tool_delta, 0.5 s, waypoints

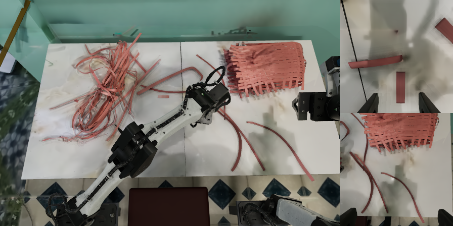R 381 572 251, 1 88 48, 100 -2 2, 94. L 101 866 326, 0 97 23, 99 3 -11, 47. Camera 888, 0 93 36, 100 0 0

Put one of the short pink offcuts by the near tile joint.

L499502514499501500499
